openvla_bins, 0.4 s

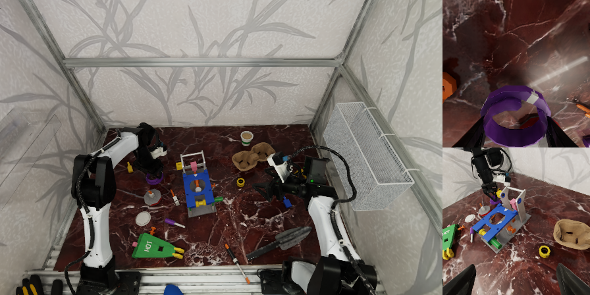R 142 108 783, -78 -12 61, 58 -48 65, 90. L -299 117 990, 10 67 74, 88 29 -37, 63. Camera 892, 0 -63 -78

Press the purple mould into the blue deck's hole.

98 118 120 121 92 127 255 134 121 101 119 148 99 60
